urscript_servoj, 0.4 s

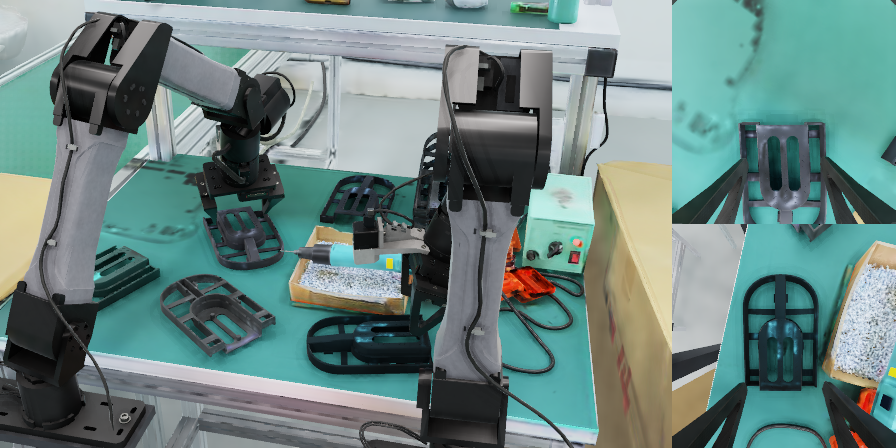R joints 4 89 55 -60 -20 -102, 230 -150 63, -10 35 -93, 97 26 0, 83. L joints -15 120 87 -40 -15 -44, 457 160 41, 34 18 -92, 51 -86 2, 80. Camera -602 -235 664, 84 19 -50, 22 -98 0
servoj([0.0677, 1.5567, 0.9590, -1.0415, -0.3556, -1.7784]) # right
rq_move(26) # right
servoj([-0.2566, 2.0880, 1.5268, -0.7032, -0.2558, -0.7595]) # left
rq_move(34) # left

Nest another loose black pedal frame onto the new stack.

servoj([0.0676, 1.5567, 0.9590, -1.0436, -0.3556, -1.7784]) # right
rq_move(23) # right
servoj([-0.2505, 2.0969, 1.4886, -0.6509, -0.2378, -0.7450]) # left
